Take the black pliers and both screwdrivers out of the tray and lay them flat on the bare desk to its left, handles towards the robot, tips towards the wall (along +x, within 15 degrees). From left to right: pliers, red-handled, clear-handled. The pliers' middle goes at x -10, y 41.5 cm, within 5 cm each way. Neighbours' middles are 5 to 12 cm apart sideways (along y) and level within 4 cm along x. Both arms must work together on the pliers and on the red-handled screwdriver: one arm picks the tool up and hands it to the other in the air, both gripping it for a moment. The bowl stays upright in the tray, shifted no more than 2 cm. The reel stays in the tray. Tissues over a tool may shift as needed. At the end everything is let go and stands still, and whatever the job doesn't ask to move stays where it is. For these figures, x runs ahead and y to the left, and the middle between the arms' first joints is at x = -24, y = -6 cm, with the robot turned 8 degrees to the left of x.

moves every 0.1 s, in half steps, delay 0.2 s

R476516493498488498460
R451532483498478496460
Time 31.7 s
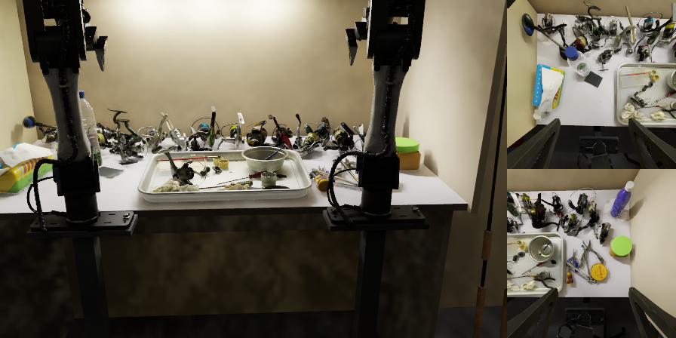C520 R573541558497589546600500505094 L394543548499590543600497509094

R453528484498478496460
R449520481504474494474
R447514485510472495484
R435526481508466492500
R433528480506464492500
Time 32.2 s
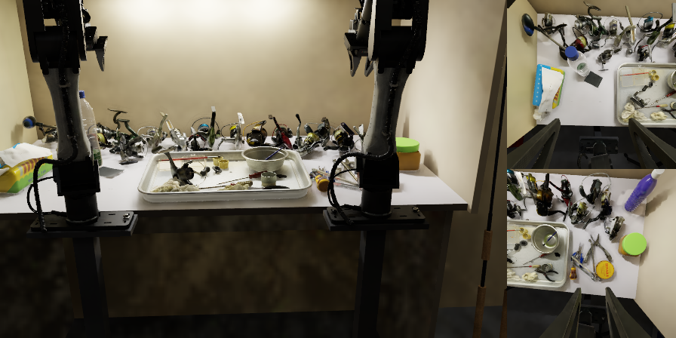C520 R565548555492591540599502517031 L394543548499590543600497509094

R435530483507466490500
R439530485509466490500
R439532483508466492500
R439530485508466492500
R439528487508468492500
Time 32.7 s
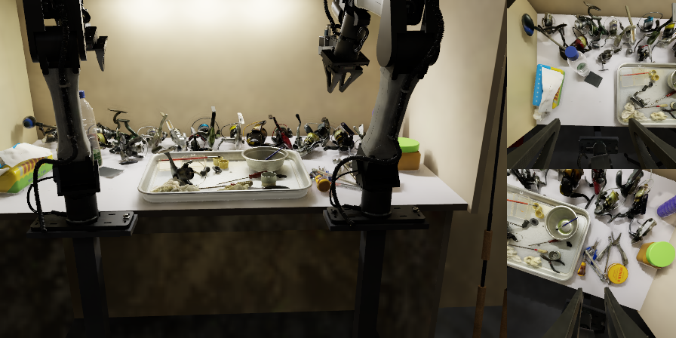C520 R549558549484593535592500540030 L394543548499590543600497509094

R437530487508466492500
R437532487508466492500
R437532487508468494500
R435532489508468494500
R435536489508466494500
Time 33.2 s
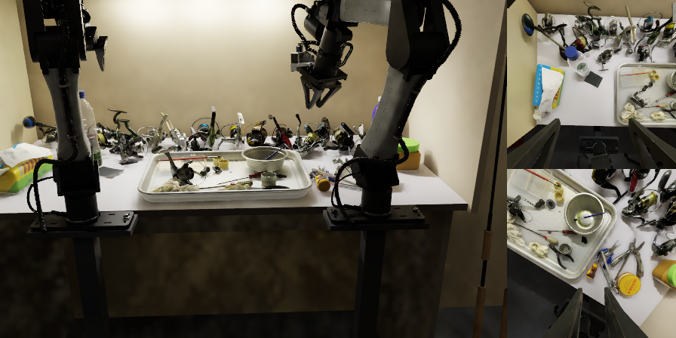C520 R536566544480594529579499561030 L394543548499590543600497509094

R434540491506468494500
R432544490504466492500
R430546490504466492500
R430544490504466494500
R430544490504466494500
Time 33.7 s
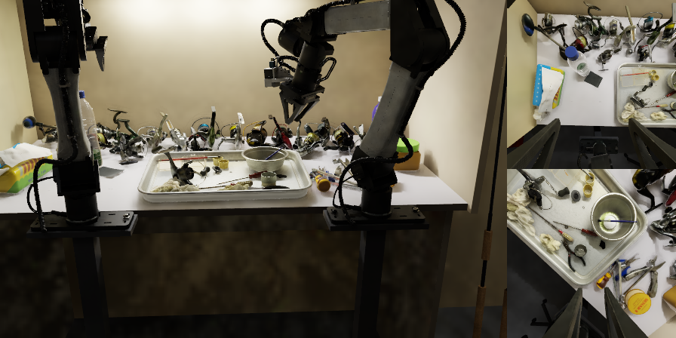C520 R522575539476594523563497577030 L394543548499590543600497509094

R428544490504464494500
R429544488504464494500
R433552488504464494500
R437560489502464496500
R442564489502464496500
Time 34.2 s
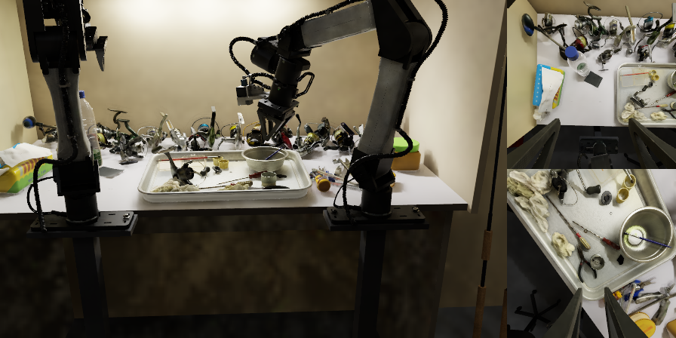C520 R508584536475595516544496590030 L394543548499590543600497509094

R456546492502472498500
R470542496504478500500
R480540497502482502500
R486546495500482500500
R488544493500484500500
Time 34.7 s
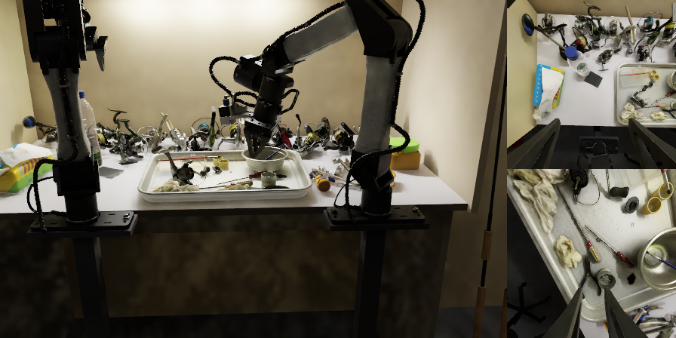C520 R500594534476596513530495595030 L394543548499590543600497509094

R486536493500486502500
R486528493500486502500
R486524493498488502500
R488524491498488502500
R491524489496488502500
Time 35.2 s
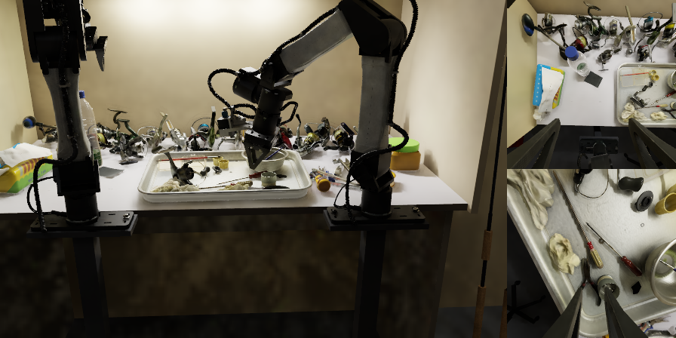C520 R500601535476596513525493597030 L394543548499590543600497509094

R493526488496488500500
R493522490496490500500
R493516490496492500500
R493510490496492502500
R495508488496492502500
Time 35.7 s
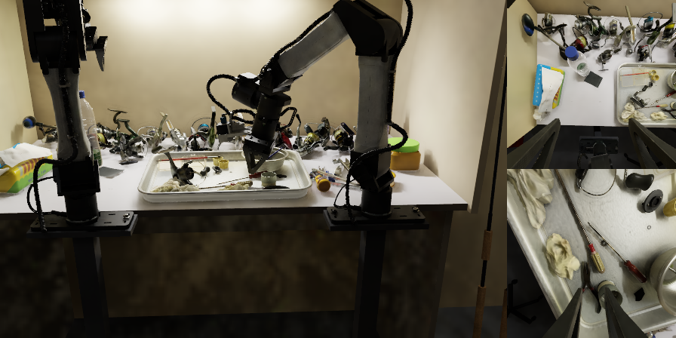C520 R499604535476596512522493597029 L394543548499590543600497509094

R495508488496492502500
R497508488496494500500
R497506490
R498504492
R498504496
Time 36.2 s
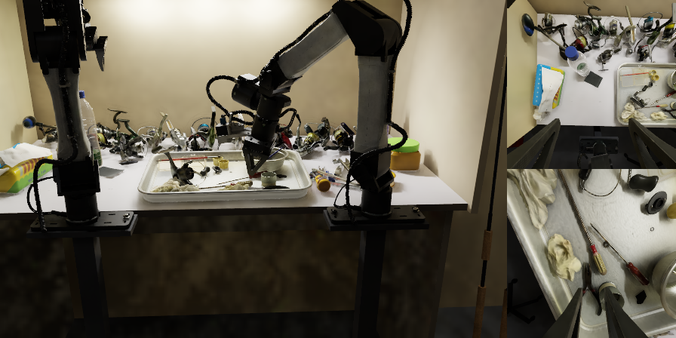C520 R499605534475596511520494598029 L394543548499590543600497509094

hold
hold
hold
hold
hold
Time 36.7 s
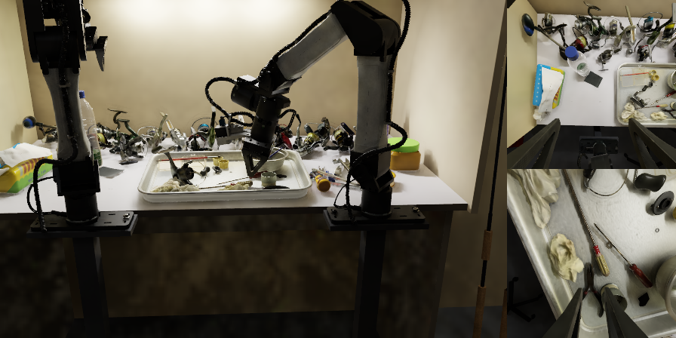C520 R499605533475596509519495598029 L394543548499590543600497509094

R500500500500500496500
R498500500499500490500
R498500502497502486500
R496494506497502484500
R497486510499504484500
R502486508499504482500
R508490506499506478500
R510492509499506476500
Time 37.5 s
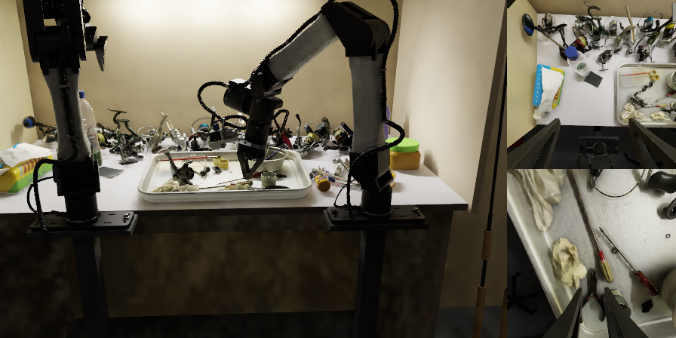C520 R496607533479598506516498599029 L394543548499590543600497509094

R512492509499508476500
R512490509501508476500
R514490509501508476500
R514490509501508474500
R520504505497508474500
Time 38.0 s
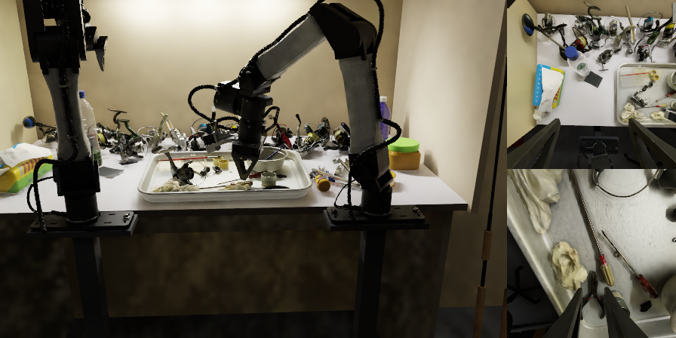C520 R494607533488599503515499599029 L394543548499590543600497509094

R526516503497508474500
R530520502497508476500
R528516501497506478500
R524510503499506482500
R522508503499506484500
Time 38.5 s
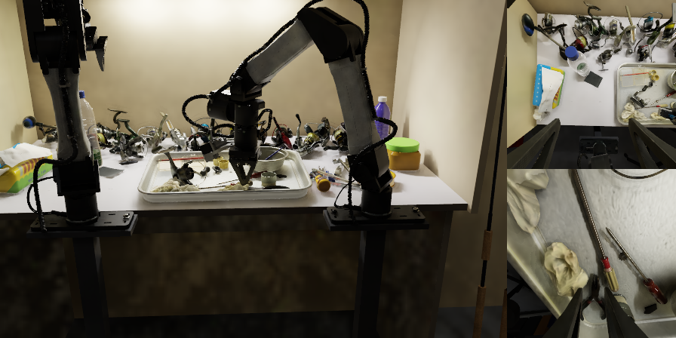C520 R495612532498600499516501599029 L394543548499590543600497509094

R520504505501506484500
R520504505501506484500
R520506505501506484500
R520502505501506486500
R518498507503504486500
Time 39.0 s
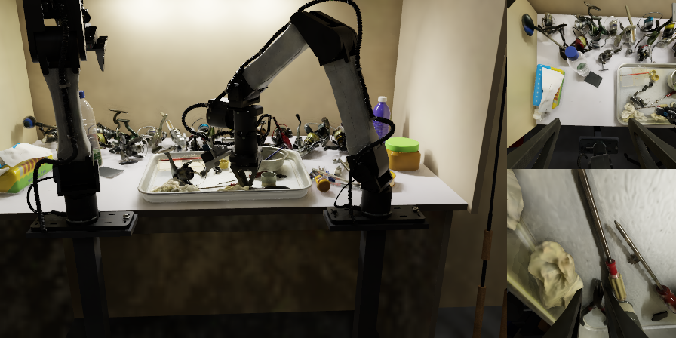C520 R496615532502600497516503599029 L394543548499590543600497509094

R518498505503504486500
R518498505503506486500
R518498507503506486500
R518498507501506488500
R518498507501504488500
R518498505501504488471
R518498505503504488471
R518498501501504490489
R518498501500504492490
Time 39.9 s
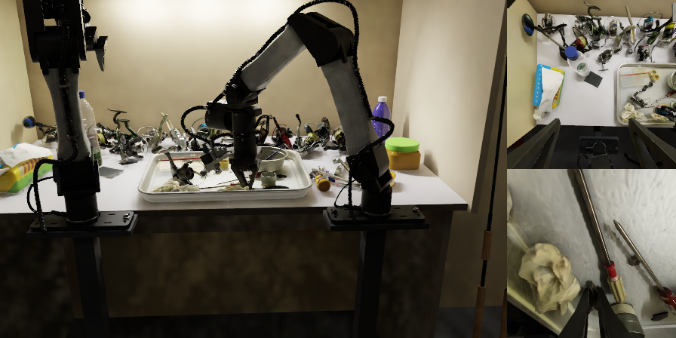C520 R497616532505600497516502599012 L394543548499590543600497509094

R516498501500502492490
R512498499500502494490
R508498500
R504498500
hold
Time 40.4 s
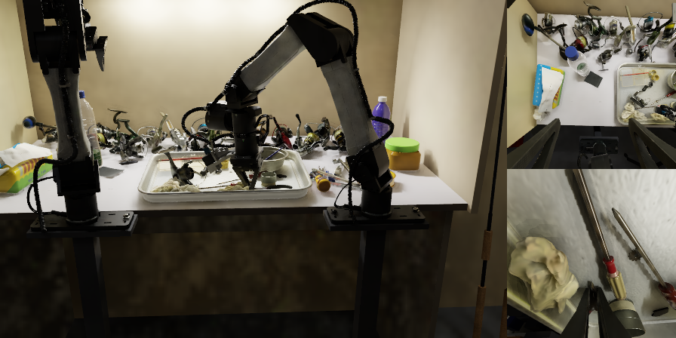C520 R498616532508600497518501598011 L394543548499590543600497509094

hold
hold
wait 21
R496496502 L512500499502504492491
R496494502500500504490 L524500495505508482491
R496466502505500512490 L542502492508512470495
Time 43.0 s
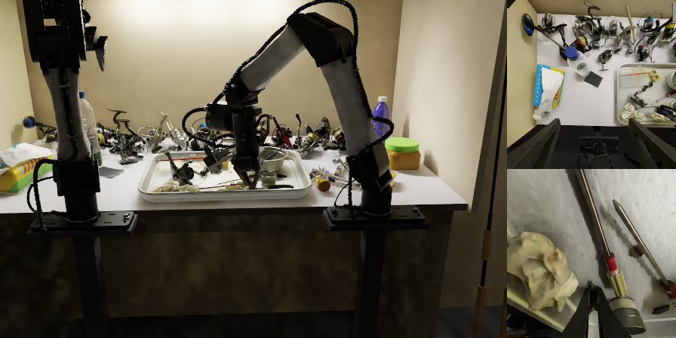C520 R499616532510599497518501598011 L394543548499590543600497509092

R496438502511500521490 L559498491510516460500
R490410503510500531490 L561492489512518459500
R490392503508502536490 L561486489516520461500
R492400502504504536490 L557486489516520463500
R488414503488508535490 L563486487516520461500
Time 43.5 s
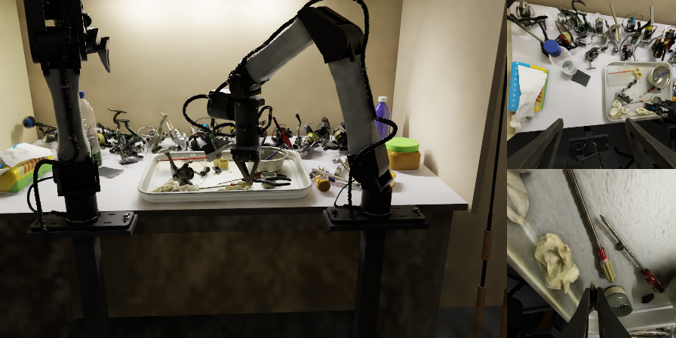C520 R497607533500600502519497598011 L400545548516589543598480505085

R478422507476508539490 L569482488518522457500
R465420510468510542490 L573482488518524453500
R457414512465508548490 L575478490521524451500
R454416504463506548490 L575476492523524449500
R452420500459504548490 L575476490525524449500
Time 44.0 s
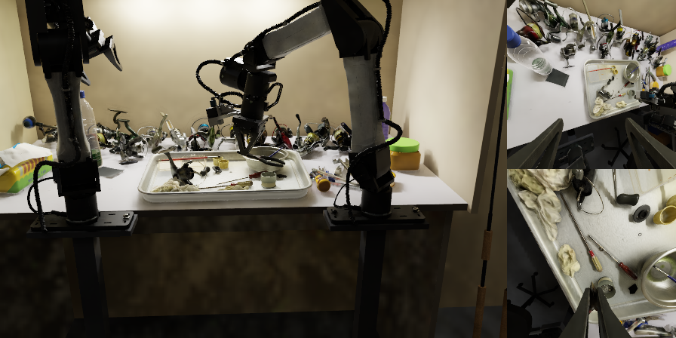C520 R493592538478598498528508596011 L410547545540581544590458496085

R452426500457504548490 L573472490525524449500
R450430501455504548490 L573470490525522449500
R450430501455506550490 L573468490525522449500
R448426501455506550490 L573468488525522447500
R448420503455508552490 L573466488525522447500
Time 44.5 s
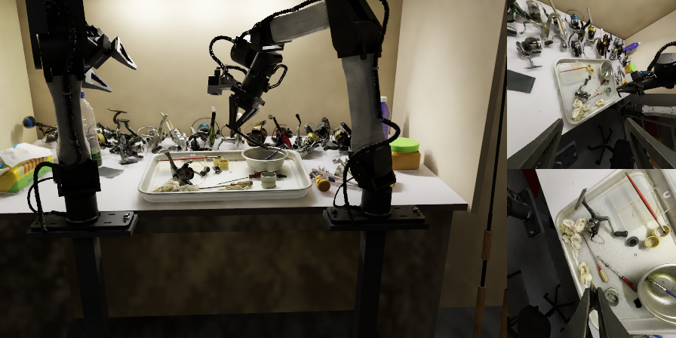C520 R486578544453586483529533590011 L421548543564563543574435485085

R446416505455508552490 L573464488525522445500
R448414507453510554490 L573462488525522445500
R447410511453510554490 L569460488523522443500
R445408515455510556490 L569458488523522443500
R443402523461510558490 L565456487521522443500
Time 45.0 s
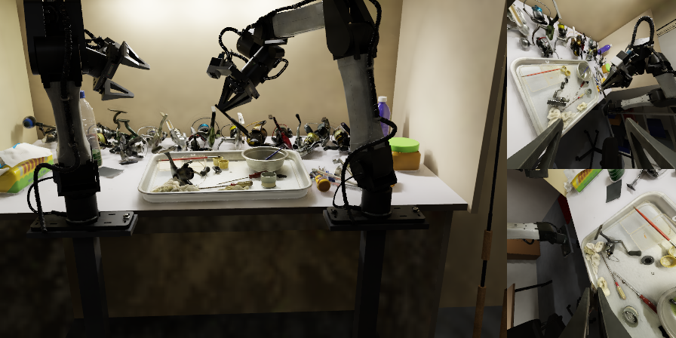C520 R478567546432567470525560576011 L433549541583540540552419473085

R443398527463510560490 L564456493523522443500
R444396529463510562490 L562450501525522445500
R453408526467506556490 L572454504525522451500
R465418516471504551490 L584464496522522457500
R473412511482500545490 L593470483522522459500
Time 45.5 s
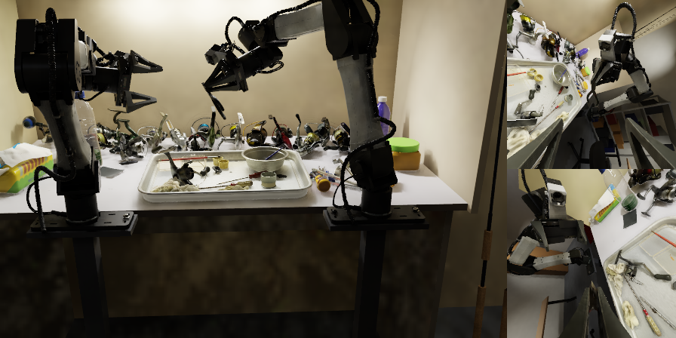C520 R468555551414539468515581556011 L443551541592514536527410466085

R484416505492498540490 L587472478522520465500
R494418498502494534490 L577474482520512471500
R503432490507492526490 L561470489521504477500
R507444484509490520490 L538464498521496483500
R511454483511490519490 L517462511521490489500
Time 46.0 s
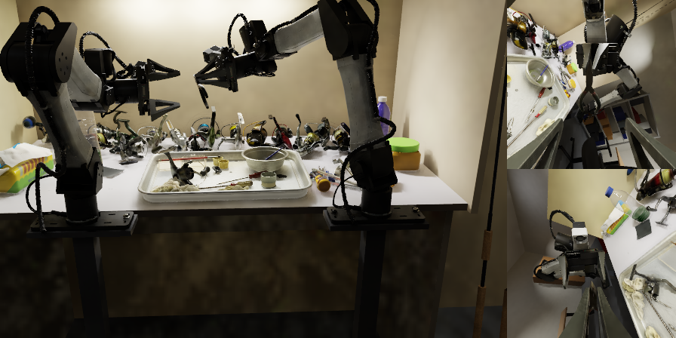C520 R463550556407521469506591542011 L457554540597499524508407463085

R511458483511492517490 L511476513516490493500
R511458483511492517490 L513492511508494494500
R511462485511494515490 L513498511506494496500
R507468490511496513490 L513500511504494498500
R504480496510498509490 L512498509506494498500
